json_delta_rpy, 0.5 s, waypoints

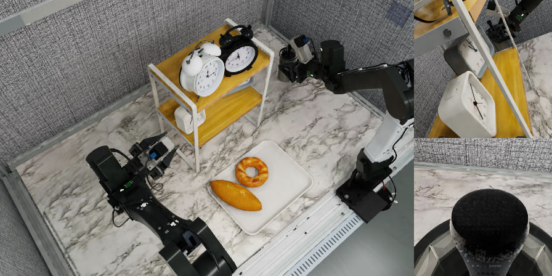R 447 -374 141, 91 9 -40, 11 -99 4, 61. L 359 170 269, 19 -98 -7, -89 -14 -44, 42. Camera -88 391 1062, 42 -33 -85, -61 -79 0

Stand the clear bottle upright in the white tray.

{"right": {"position": {"x": -146.8, "y": 148.7, "z": -6.8}, "rotation": {"roll": 4.5, "pitch": 3.3, "yaw": 41.0}, "grip": 0.55}, "left": {"position": {"x": 0.0, "y": -0.1, "z": 0.0}}}
